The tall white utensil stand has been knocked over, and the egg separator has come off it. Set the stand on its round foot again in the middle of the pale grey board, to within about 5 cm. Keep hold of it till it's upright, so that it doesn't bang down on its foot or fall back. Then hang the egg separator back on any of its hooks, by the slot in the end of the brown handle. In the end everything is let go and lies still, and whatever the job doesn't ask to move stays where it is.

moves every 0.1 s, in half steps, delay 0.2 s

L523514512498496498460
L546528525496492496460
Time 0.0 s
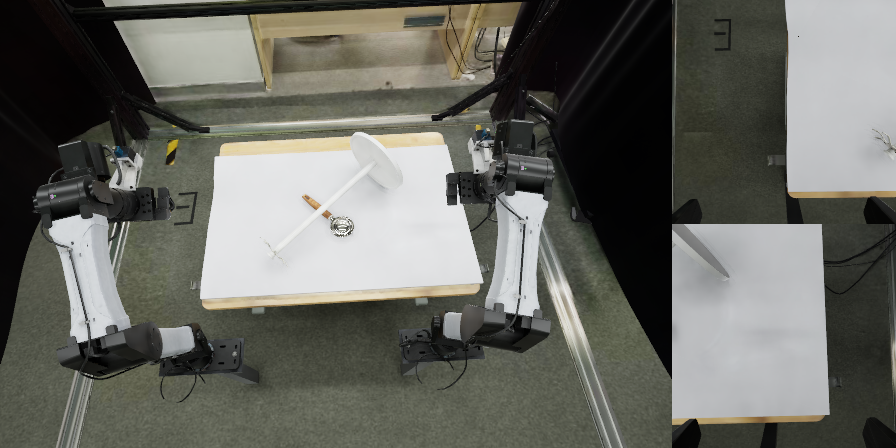C562 R571675362499589545600500502095 L392673353499589546600498506094

L565540535493488493475
L544530527494486495495
L537532532496480496500
L541536532494478495500
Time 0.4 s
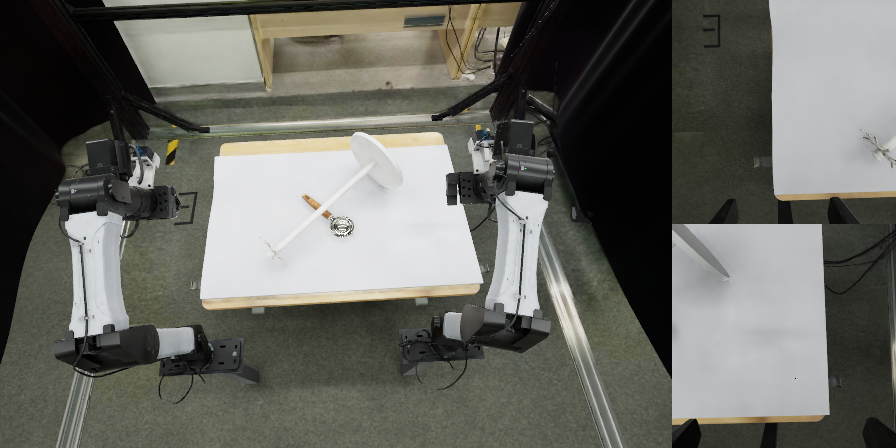C562 R571675362499589545600500502095 L401677356502590543600496504052

L554542538494476495500
L543534533494482495500
L537534532494478495500
L541534534496478496500
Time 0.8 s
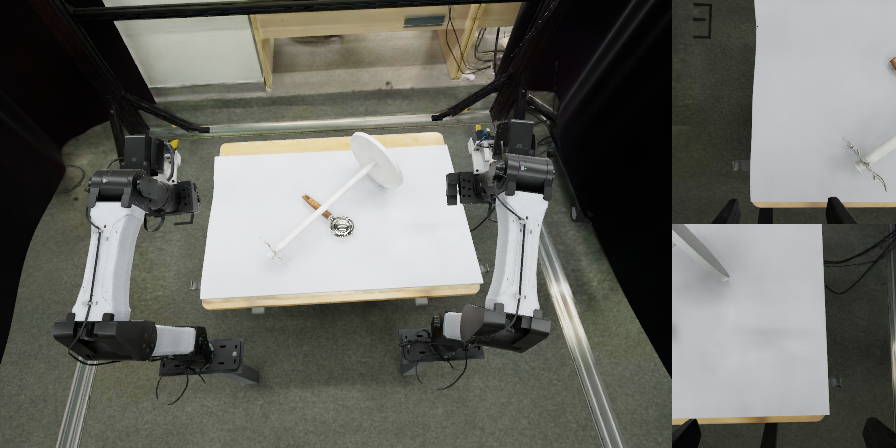C562 R571675362499589545600500502095 L410682361502591540599494509051

L554542538494478495500
L545536529494482495500
L541538530494480495500
L543538531494478495500
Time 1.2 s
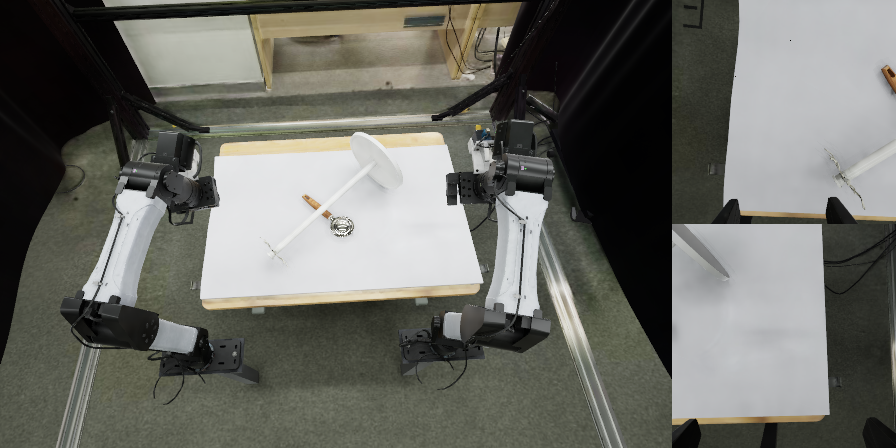C562 R571675362499589545600500502095 L419688366502593538598491516051

L555544536492478495500
L543534529494484497500
L543530533496482496500
L545522537498480496500
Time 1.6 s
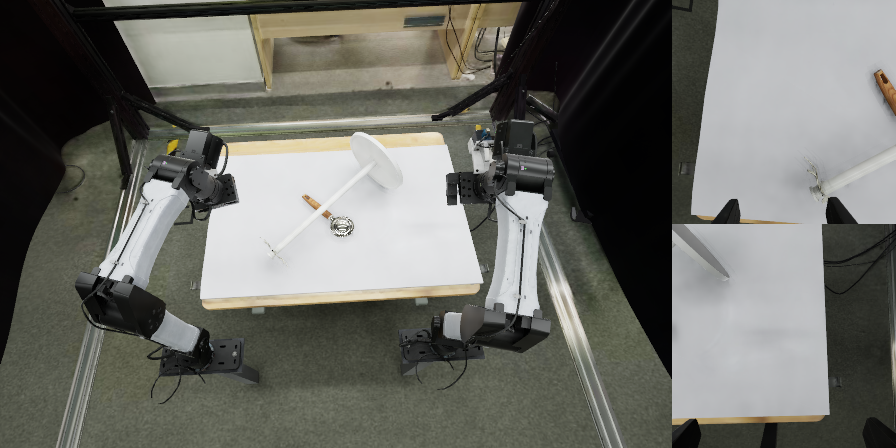C562 R571675362499589545600500502095 L427695370502594533597490523051

L558526544499478494500
L547522535498482496500
L545526533496482496500
L547526535496480496500
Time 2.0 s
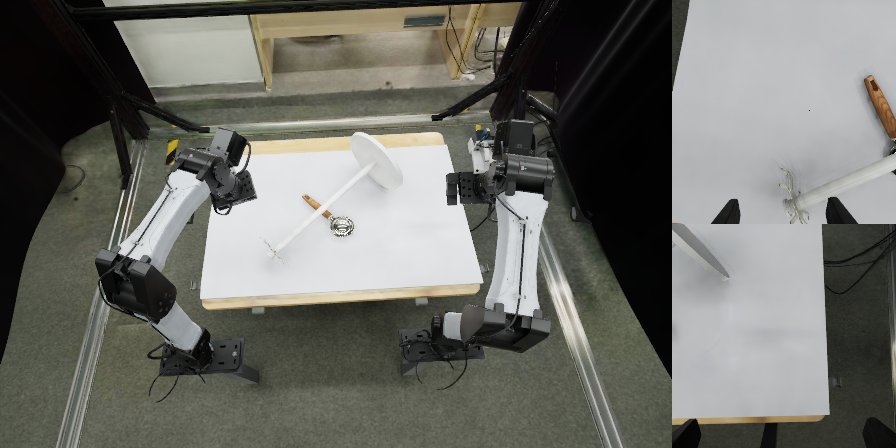C562 R571675362499589545600500502095 L436701375503595530595488529051

L558532542497480494500
L545528531496484496500
L548532527494482495500
L549530529493480493500
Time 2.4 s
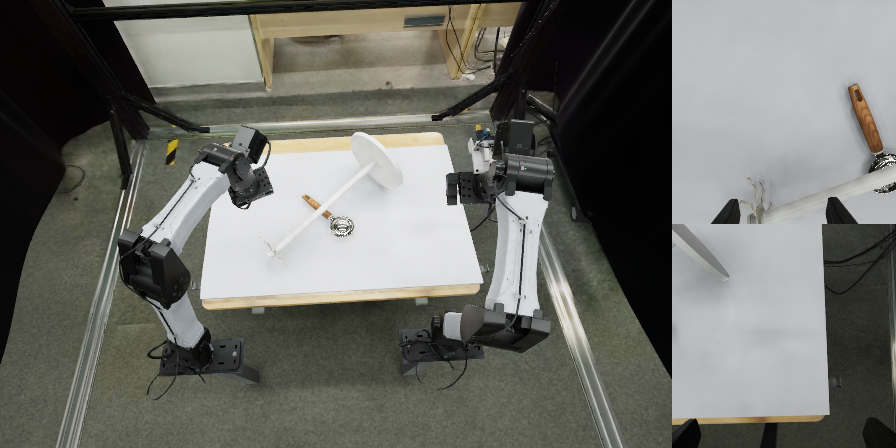C562 R571675362499589545600500502095 L444707380504596528592486536051

L561536536493478491500
L548534523490484495500
L548540519489482493500
L552538523489480491500
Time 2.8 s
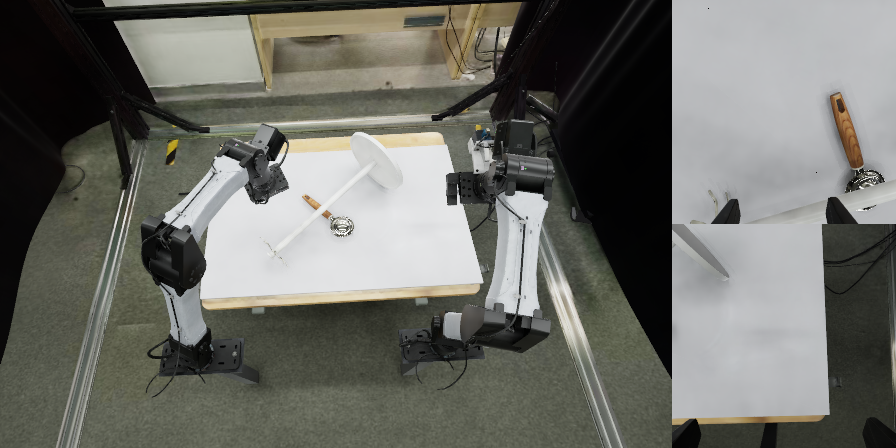C562 R571675362499589545600500502095 L453712386504597526589484543051

L559544528487478491500
L547540517487484493500
L545548509483480492500
L542548506483478492500
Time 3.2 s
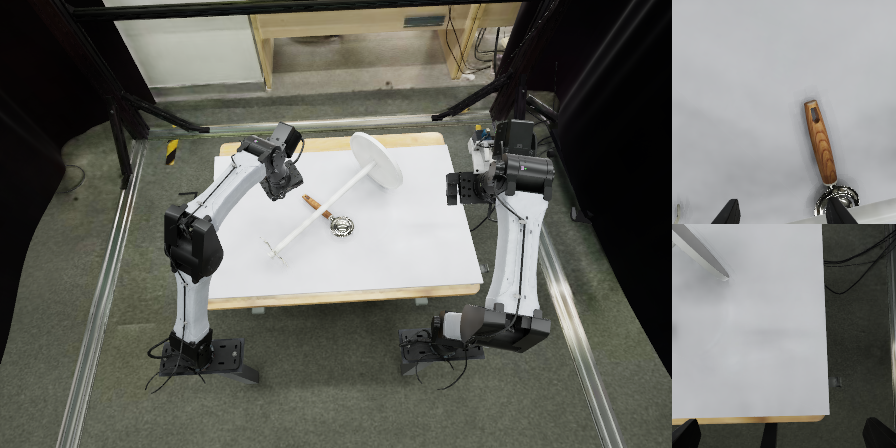C562 R571675362499589545600500502095 L461718392507597524584481551051

L545546513483478490500
L540548506483480492500
L522536496484486496500
L515530491484484496500
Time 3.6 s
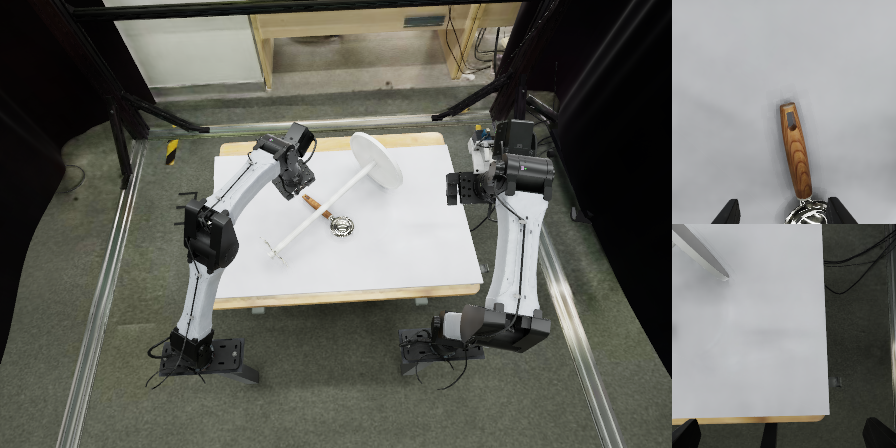C562 R571675362499589545600500502095 L469725396511597520578479559051

L511528491484484496500
L513530493484484496500
L509534491484486496500
L507534489484488498500
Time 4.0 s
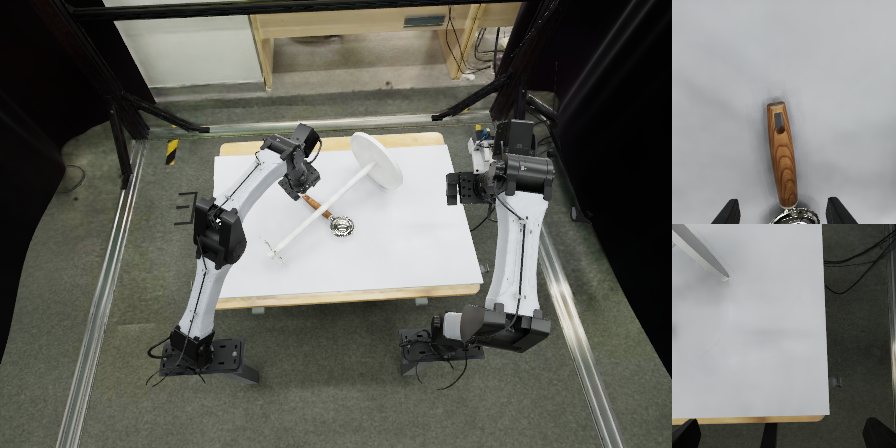C562 R571675362499589545600500502095 L472729397513598518573479565051

L505528488486490499500
L507526493486490497500
L505526490486490497500
L503524490488492499500
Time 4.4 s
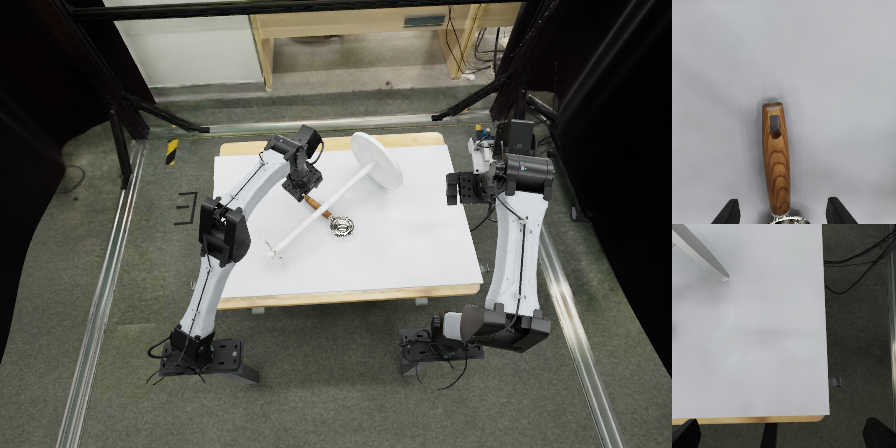C562 R571675362499589545600500502095 L474732398514598515569479569051

L501520488488494501500
L499514488490496501500
L497512488492496503500
L495512485492498503500
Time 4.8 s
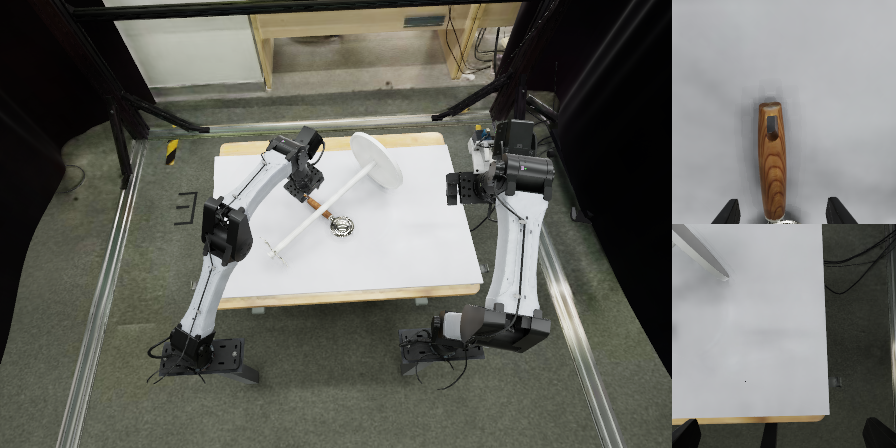C562 R571675362499589545600500502095 L475734398516598514567479571051

L493512485492498503500
L493512487492498503500
L493512487492498503500
L493512485492498503500
L493512485492498503500
L495512485492498503500
L493512485492498503500
L493512485492498503500
L493512485492498503500
L502534482492500503500
L508550479492502503500
L512556479492502503500
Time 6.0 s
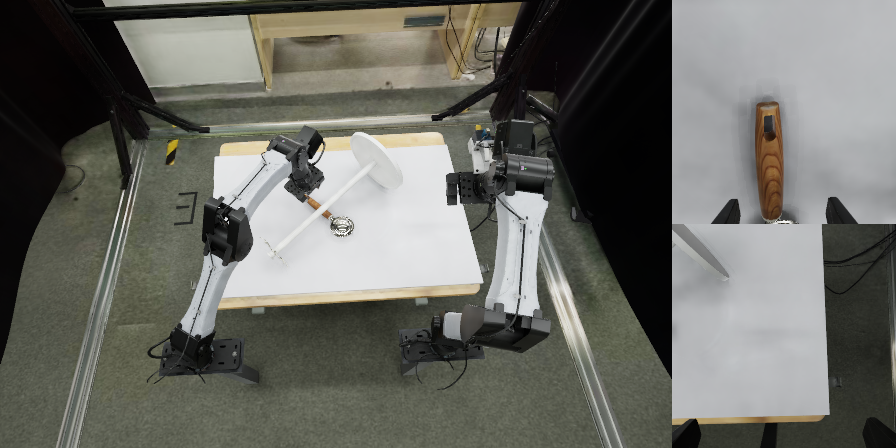C562 R571675362499589545600500502095 L475734398516598513566479572051

L515546487
L517538494
L511540495
L505540494496502502500
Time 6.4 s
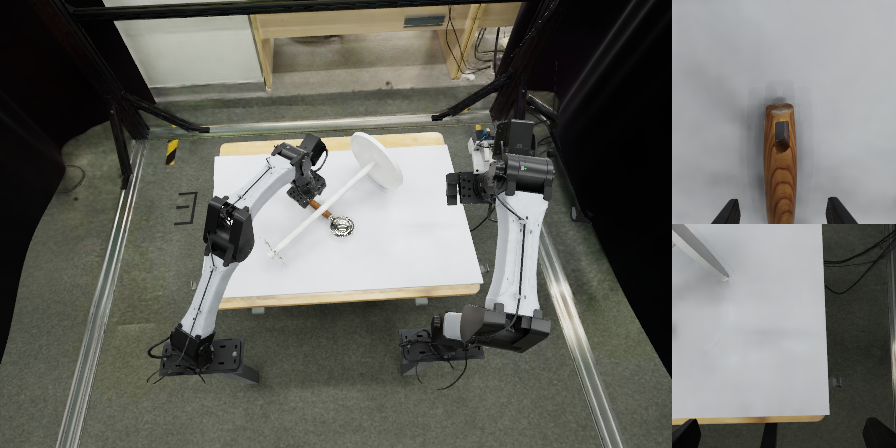C562 R571675362499589545600500502095 L477740396515598511567481572051

L503536492
L501538490494502503500
L503538490494500503500
L503538490494500503500
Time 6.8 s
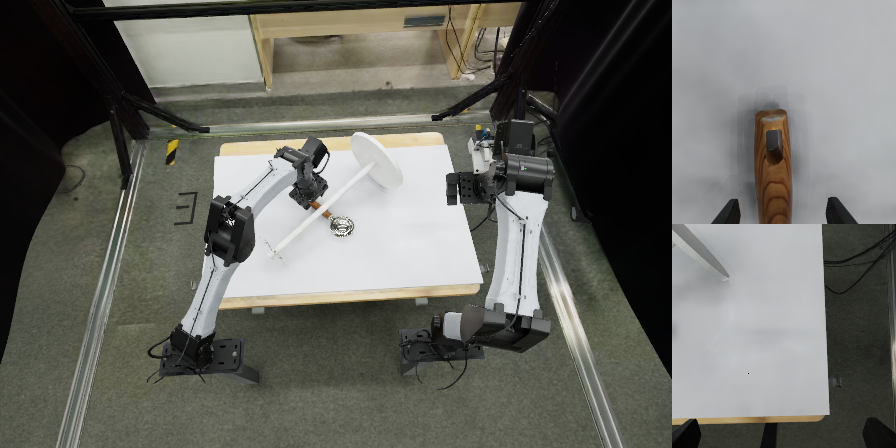C562 R571675362499589545600500502095 L478743397516598512567480571051

L503538490494500503500
L499532488494500503500
L499528488494500503500
L497524488494500503500
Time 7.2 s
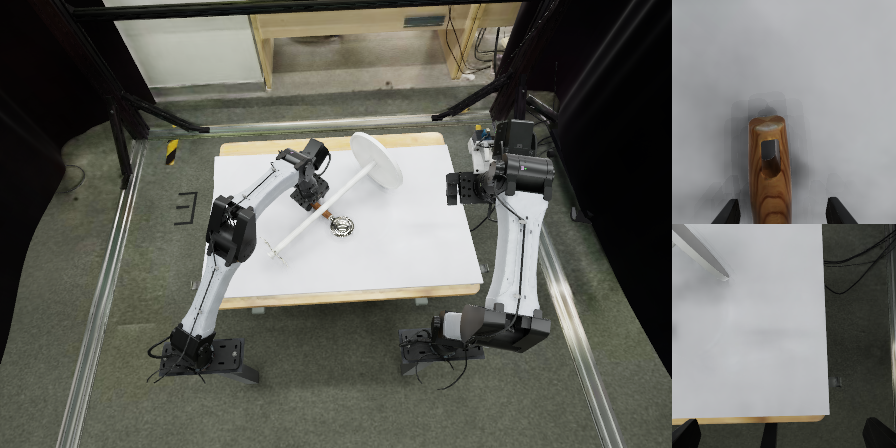C562 R571675362499589545600500502095 L478745397516598513567480571051

L497520488494500503500
L497520488494500503500
L497520488494500503500
L497520488494500503500
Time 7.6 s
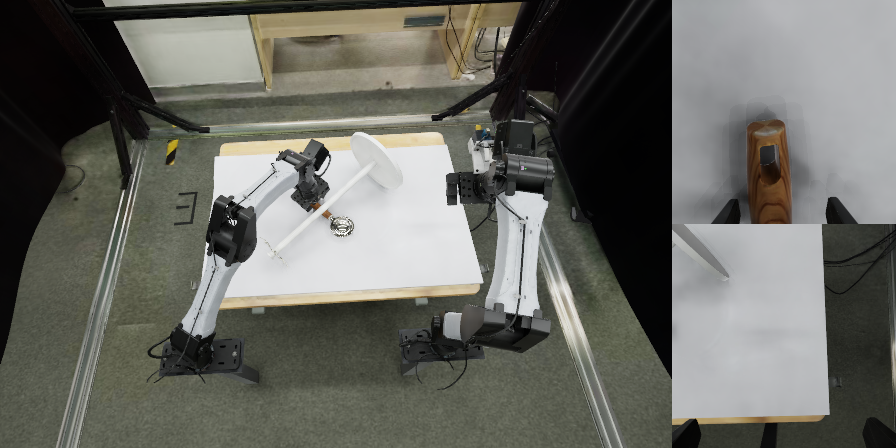C562 R571675362499589545600500502095 L479746397517598513567479571051

L497520488494500503500
L495520485492500503500
L495520485492500503500
L495520485494500503500
L495518487494500503500
L497516488494500503500
L497512492496500504500
L499512492496500504500
L499512492496500504500
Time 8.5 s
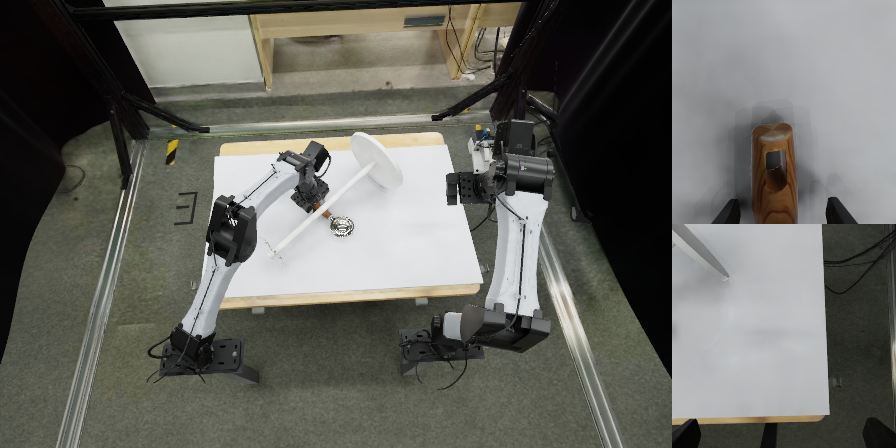C562 R571675362499589545600500502095 L478747397516598512567480571051

L499510490494500503500
L499512490494500503500
L499510490494500501500
L499510490
L499512490
L499512492
L499512492496500504500
L499514492
L499518492496500504500
L499518492
L499518490494500503500
L499518490494500501500
L499518490
L499518490
L499518492
L499518492
L499518492
L499518492
L499518492
L499516492
L499516492
L499516492
L499518492
L499518492
L499516492496500504460
L499516492496500504460
L499514494496500502469
L499512494496500502478
L499512494496500502478
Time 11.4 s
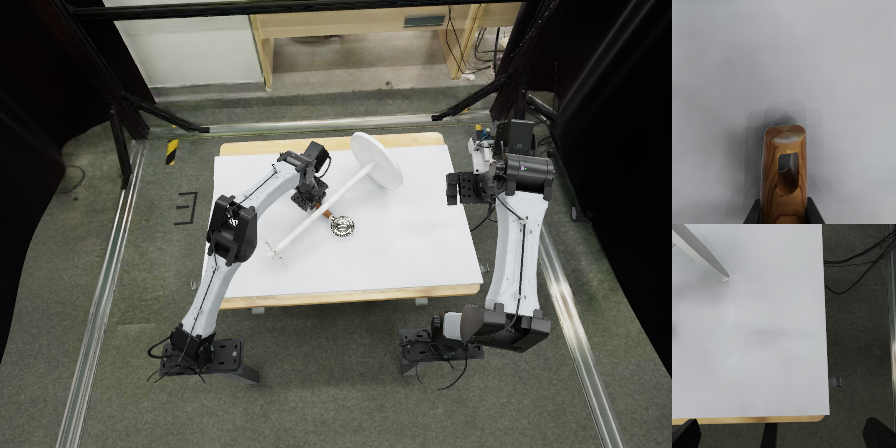C562 R571675362499589545600500502095 L478748397516598511567481571023

L499512494496500502478
L499512494
L499512494
L499512494
L499512494
L499512494
L499512494
L499510494
